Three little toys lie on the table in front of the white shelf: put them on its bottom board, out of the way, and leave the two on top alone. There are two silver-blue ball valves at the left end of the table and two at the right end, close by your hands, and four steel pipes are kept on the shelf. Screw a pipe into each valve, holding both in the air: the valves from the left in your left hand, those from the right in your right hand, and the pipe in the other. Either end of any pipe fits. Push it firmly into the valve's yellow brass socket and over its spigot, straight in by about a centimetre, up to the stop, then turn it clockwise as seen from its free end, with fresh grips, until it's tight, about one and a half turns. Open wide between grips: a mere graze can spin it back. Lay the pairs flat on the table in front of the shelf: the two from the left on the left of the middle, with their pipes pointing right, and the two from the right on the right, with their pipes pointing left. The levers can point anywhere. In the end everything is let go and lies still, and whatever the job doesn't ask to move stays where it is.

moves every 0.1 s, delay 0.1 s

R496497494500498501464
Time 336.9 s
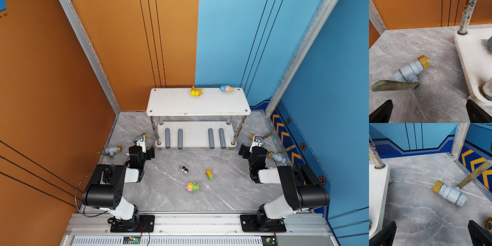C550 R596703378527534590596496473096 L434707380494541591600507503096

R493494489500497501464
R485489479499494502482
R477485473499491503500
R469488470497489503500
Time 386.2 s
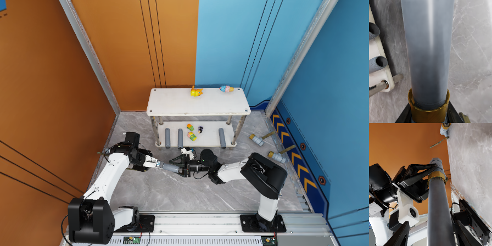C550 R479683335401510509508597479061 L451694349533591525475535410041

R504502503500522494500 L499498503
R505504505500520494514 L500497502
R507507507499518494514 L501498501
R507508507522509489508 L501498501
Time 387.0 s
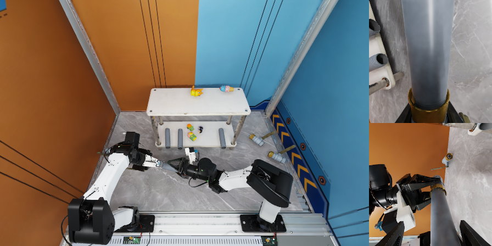C550 R478682337407511535521594526075 L451694350532591526476535410041

R504507496579489469500
R504507495581488469500
R504506495581488469500
R504506495581488469500
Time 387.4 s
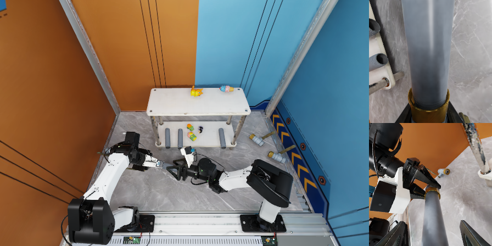C550 R479684337407509534535542584075 L451694350532591526476535410041

R504506495581488469500
R504506495581488469500
R504506495582487469500
R504505495581487469500
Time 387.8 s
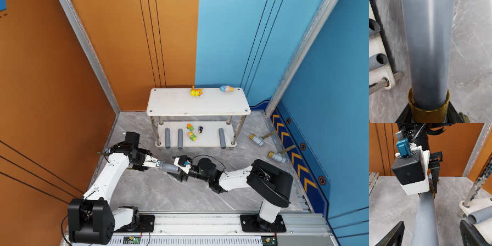C550 R479684339406509532527462588075 L451693350532591527476535410041

R504505495581487469500
R504505495581487469500
R503506494581488469500
R503506494580488469500
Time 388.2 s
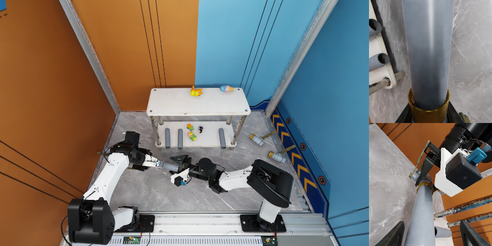C550 R479683340405510530501406534075 L451693350532591527476536410041

R503506494580488469500
R504507495558490476500
R504506495535493484500
R504507495517495490500
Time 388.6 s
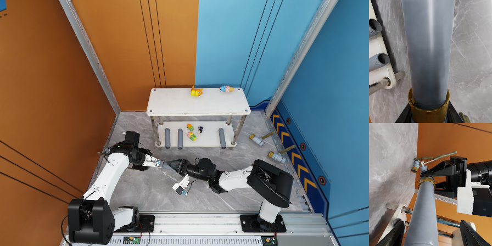C550 R479682340405512530479406472075 L451693350532591527476536410041

R504507495508496493500
R504506495503497495500
R504507495501497495500
R503506496500498496500
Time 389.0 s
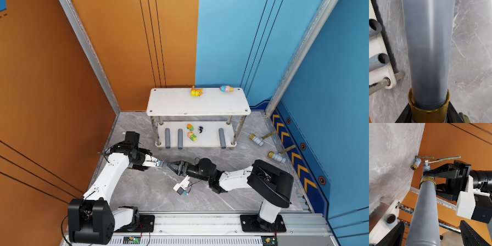C550 R480682340406513530476410465075 L451693350532591527476536410041

R502505496499498498500
R501505497
R501503498
hold
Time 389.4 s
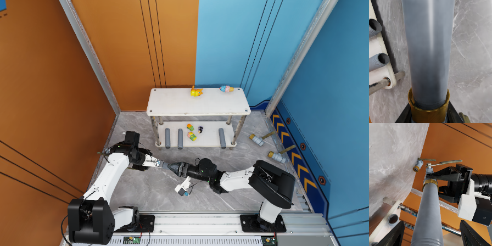C550 R480683338405516528475410464075 L451693350532591527476536410041

hold
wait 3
R500501500499499500500
R500502499498498500500
R499503497498497499500
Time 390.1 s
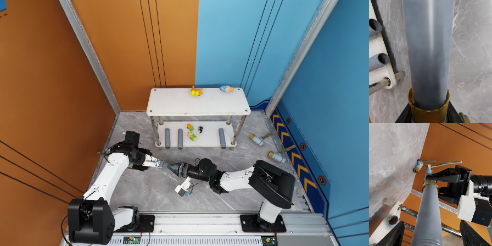C550 R480683338405516527475410464075 L451693350532591527476536410041

R500503499498498499460
R500503500499499499460
R500502501499500500460
R499499500500500501464
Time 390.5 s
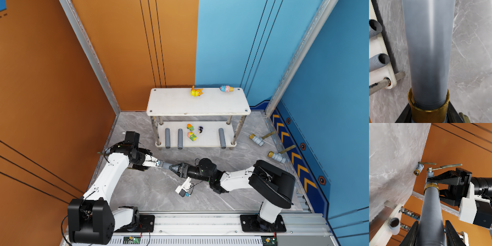C550 R480685337405517525474410466033 L451693350533591527476536410041

R499498500500500501468
R499498501500500501468
R499498501500500501468
R499498500478503507490 L502501499499501499490
R499498500456506514490 L505500497
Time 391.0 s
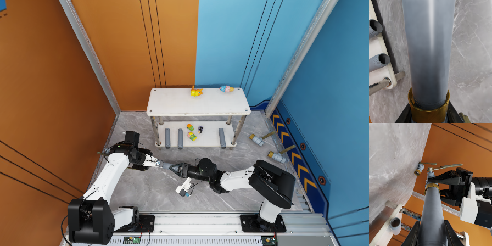C550 R480685337405517525475408469033 L451693350533591527476536410041

R499499500438509519490 L507500497499502498490
R499499500429511521490 L509499496499502497490
R499500501424512522490 L509499496499502497490
R499501501421512523490 L508499496499502497490
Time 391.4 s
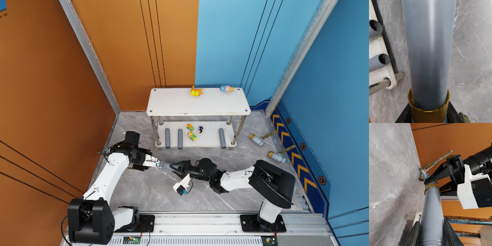C550 R480685337404514525494405530033 L451693350533591527476536410041

R500501501420512523490 L508499496499502497490
R500503501419512523490 L508499496499502497490
R500504501418512522490 L508499496499502497490
R500505501418512522490 L508499496499502497490
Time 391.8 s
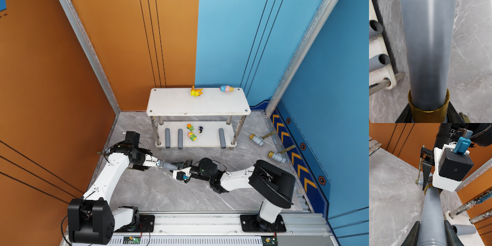C550 R480685337404511527519453586033 L451693350533590527477535409041

R500506500418511522490 L507499496500502498490
R500506500417511521490 L507499497500503498490
R499507499417511521490 L506499497500503498490
R499508498417511521490 L506500497499502498490
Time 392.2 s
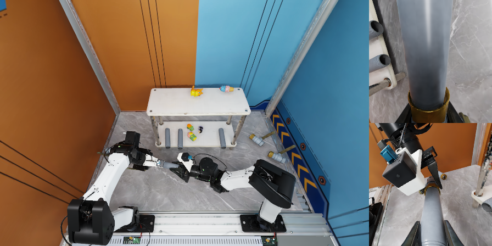C550 R480684336405510530532532589033 L452693350533590527477536409041

R498508497417510521490 L505500497499502498490
R498508497418510521490 L505500498
R497507496418510522490 L504500498
R497506495418510522490 L504500499
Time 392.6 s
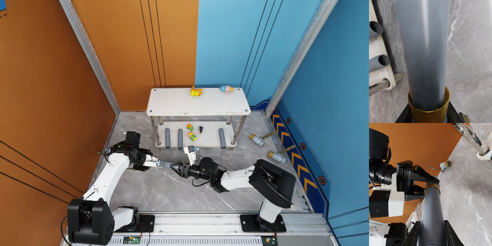C550 R480683336406513533525591535033 L452693349533591526477535409041

R496506495419509522490 L501500500
R496505494419509522490 L498501501501501500490
R495504494442506516490 L496501502
R495503494464503510490 L493502503501500501490
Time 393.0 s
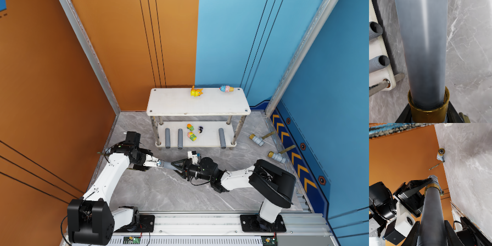C550 R481683337407517533503592461033 L452693349534590526477535409041

R495502494482500505490 L493502503
R495502494491499502490 L493502503
R495502493496498500540 L493502503
R495502494499498500540 L493502503
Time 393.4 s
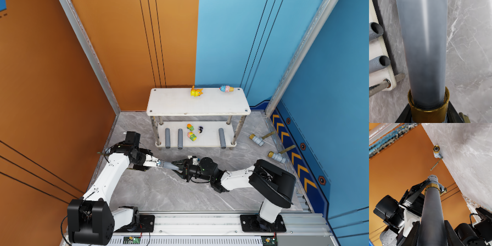C550 R480683337407517532497585447039 L452692349535590526476536410041

R496501495500498499536 L493503502
R499502501501500499506 L491504503500497504490
R500502504 L489504503499495505490
R500502504 L490504503499495505490
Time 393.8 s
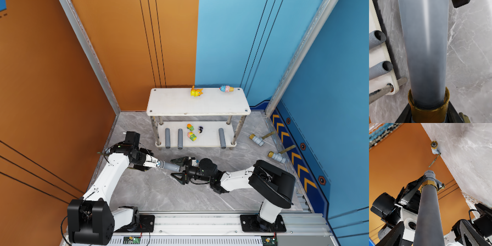C550 R479683335406517530499585447075 L454692349538589526473537411041

R500501503 L490504503499495504490
R501501503 L492504502499496504490
R501501503523497493500 L494503502499497503490
R501501502545494486500 L497503501
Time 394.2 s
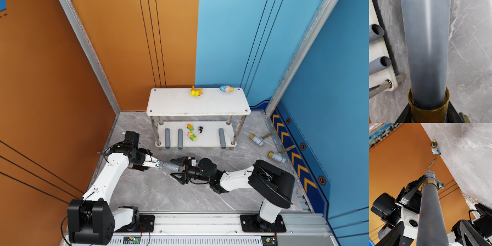C550 R479683335406517530500587450075 L451693350534590527475536410041

R500500502563491481500 L499502501
R500500501573490479500
R501500501577489478500
R501500501580488477500
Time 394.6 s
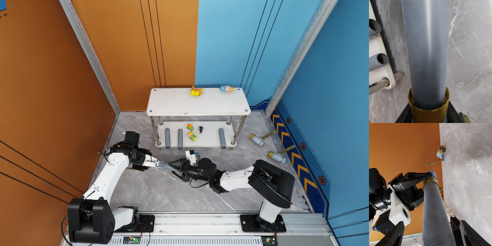C550 R479685334406516530520597511075 L451693350533591526476535409041

R501500501581488477500
R501499501581488477500
R501499501581488477500
R501499501581488477500
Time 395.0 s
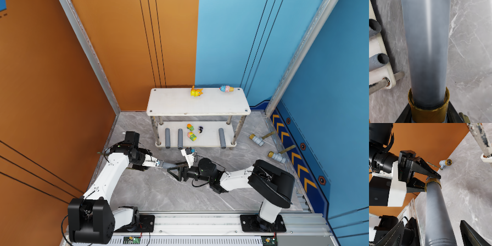C550 R479686335405514529532556577075 L451693350533591526476535410041

R501499501581488477500
R501499501581488477500
R501499501581488477500
R501499501581488477500
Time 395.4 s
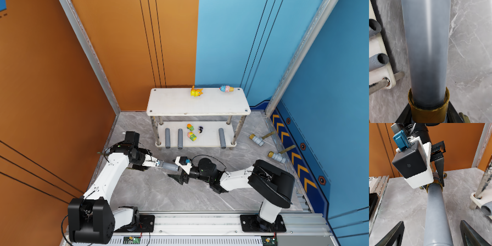C550 R480686336405513527524479595075 L451693350533591526476535410041

R501499501581488477500
R501499501581488477500
R501499501581488477500
R501499501580488477500
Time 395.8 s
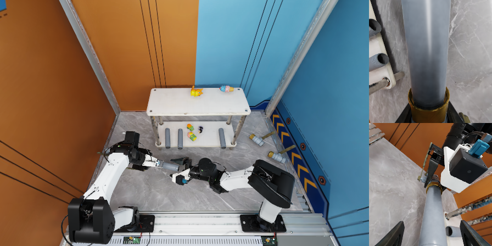C550 R480686337404514525501414552075 L451693350533591526476535410041

R501498501580488477500
R501498500580488477500
R500498500558492484500
R501499501536495490500
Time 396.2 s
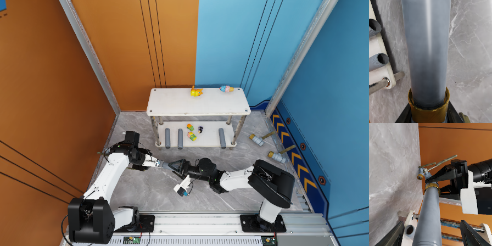C550 R480685337404516524479404480075 L451693350533591526476535410041

R501498502518498495460
R501499502509500498460
R501499501504500499472
R501496501502500501491
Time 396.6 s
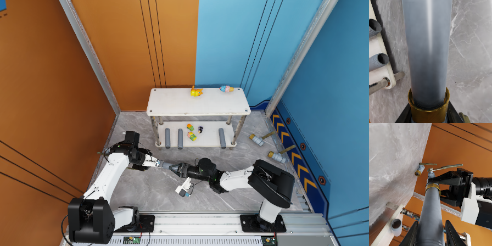C550 R480686338405518525474410466034 L451693350533591527476535410041

R501494501501500502494
R500494500500500502495
R500494500500500502495
R500494500500500502505
R500495499
R500495500
R500495500
R500495500
R500495499
R500495499
R500496500
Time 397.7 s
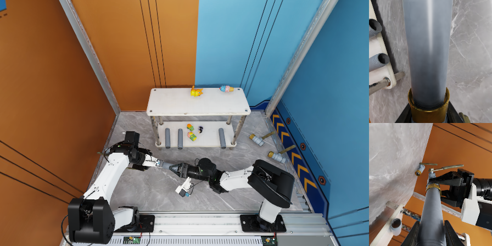C550 R480685338405518525474410466033 L451693350533591527476535410041

R500496500
R500496500
R500496499
R500496500
R500496500
R500497500
R500497500
R500497500
R500497500
R500497500
R500497500
R500498500
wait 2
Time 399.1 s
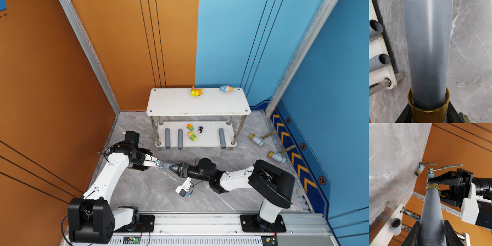C550 R480685338405518525475409466033 L451693350533590527476536410041

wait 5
R499498500478503507500 L502500498
R499498500456507514500 L504499497500501499490
R500499500438510519500 L505499497
R500499501428511521500 L507499496499501498490
R500500502423512522500 L507499496
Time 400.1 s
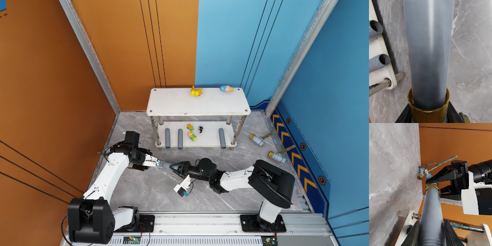C550 R480685337404515524488402512033 L451693350533590527475536410041

R500501502421512522500 L506499496
R500502501419512522500 L506499496
R500504501418512522500 L505499496
R500505501417512522500 L505499497
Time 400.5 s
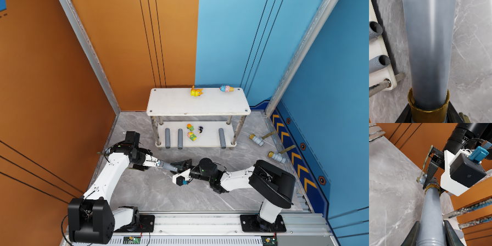C550 R480685336404511526513436576033 L452693350534590526475535410041

R500506501417512522500 L505498497
R500507501417512522500 L505498498
R500508501416512521500 L504498499
R500509501416512521500 L504498499
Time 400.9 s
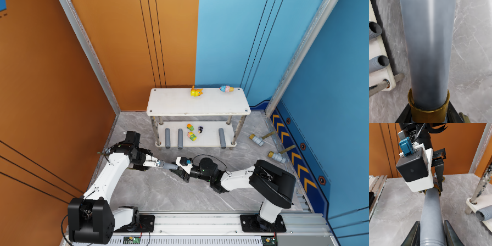C550 R480684336405510529530512595033 L452693349534591526476535409041

R499510500416511521500 L503499499
R499510499416510521500 L503499499
R498510498417510521500 L503499500
R498510496417509521500 L503500500
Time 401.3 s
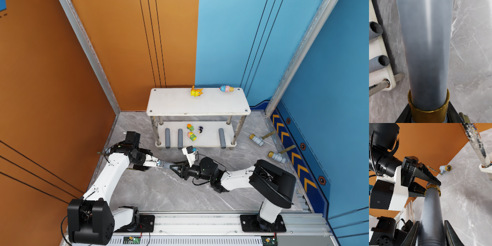C550 R480683336406511533528580553033 L452693349534590526477535409041

R497510495417509522500 L502500500
R496509494416509522500 L500501501
R496508494417508523500 L497501502501501500490
R495507494439505516500 L495502503501500501490
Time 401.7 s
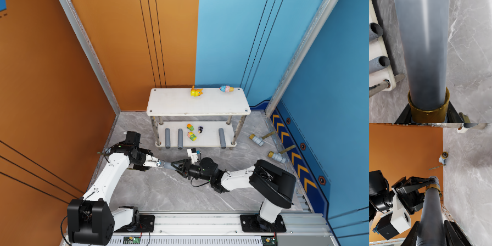C550 R481683337407515534509598481033 L452693349534591525476534409041

R495505494459503511500 L493501505
R495504495477501506500 L493501506
R495503495485500503500 L494501506
R495503496489500502540 L494501507503498501490
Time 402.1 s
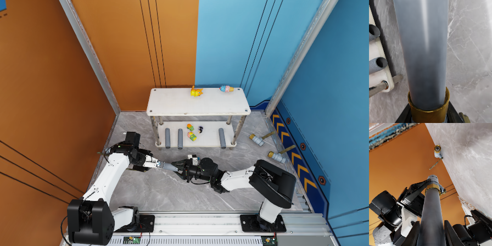C550 R480683336407517532501589455033 L452693348534591524475533409041

R496503497490500502540 L494501508503498501490
R497507498494499499525 L494501508502497501490
R500516499496499494500 L493501507502496501490
R501520499498500493500 L494502506501497501490
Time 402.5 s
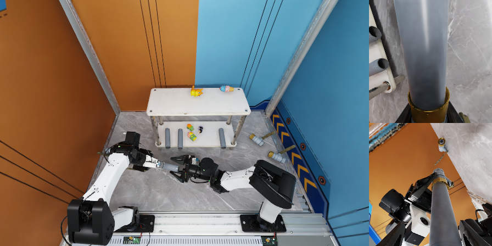C550 R479679335405511530494585448074 L452693349535590525473535410041

R501519500499500493500 L495502504500497501490
R501517500500500493500 L495502503500497501490
R501515500500500494500 L496502501
R501512501501500496500 L496503501
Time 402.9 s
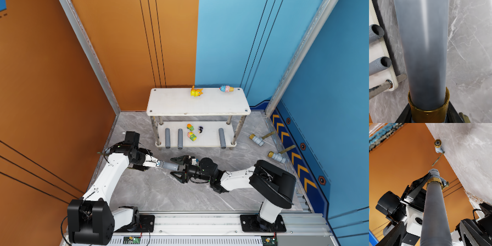C550 R479682335406516530497584447074 L452692350535590527475537411041

R500507501 L497502500
R500505501 L498501500
R500503501
hold
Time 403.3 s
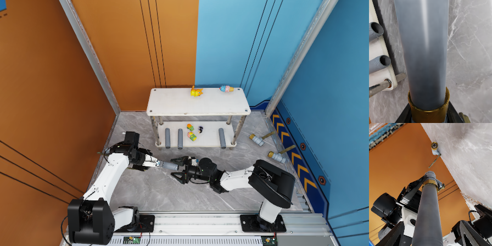C550 R479684335406518530499585447074 L451693350534590527476536410041

hold
hold
hold
hold
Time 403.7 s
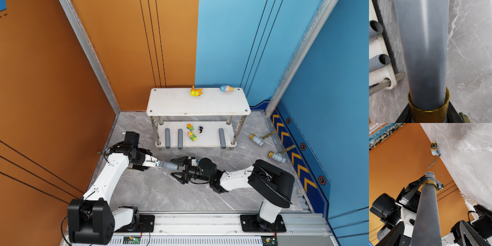C550 R479684335406518530500585447074 L451693350533590527476536410041

hold
R507497498502500500500
R514496496505499499500
R527495493510499497500 L500505500498497501490
R537490490514498496500 L500511501495494502490
R541487496517499492500 L499523499491489505490
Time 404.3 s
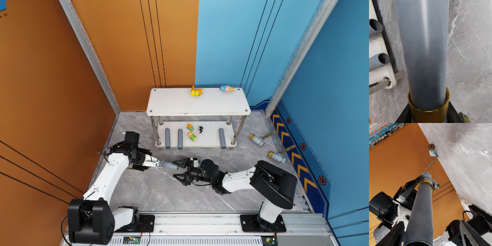C550 R485685333407519530503588453074 L451694350532591526478534409041

R540491502518501487500 L500532496489485507490
R536500508516502481500 L499537488489484510490
R534510510514503476500 L498536482490484511490
R534518512512505473483 L498530475492487511490
